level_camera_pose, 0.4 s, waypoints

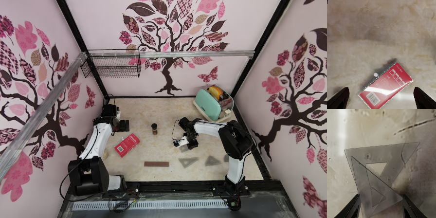R 173 867 402, 1 100 -2, -28 2 96, 57. L -282 716 451, -4 89 45, 100 0 10, 92. Camera 881, 0 76 64, 100 1 0
R543717351501600498472502596057 L430679363496589545600500510092

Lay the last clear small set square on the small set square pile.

R543710352501600499471501596053
